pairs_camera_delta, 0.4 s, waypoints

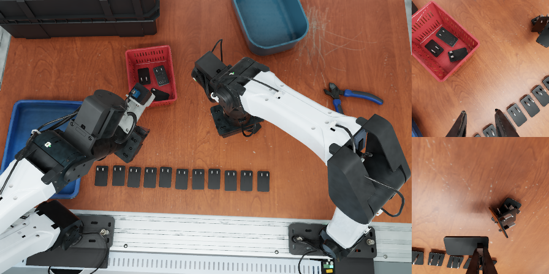R 73 -27 819, 8 25 96, 95 -32 0, 5. L -144 -19 753, 33 -22 92, 80 59 -15, 30. Camera 855, 2 -26 -96

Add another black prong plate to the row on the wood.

R: position x=+55 y=+50 z=-12 rotation rx=+1.4 ry=-10.7 rz=-31.3 grip=-5 | L: position x=+0 y=+0 z=+0 rotation rx=-0.1 ry=-0.1 rz=+0.0 grip=+1
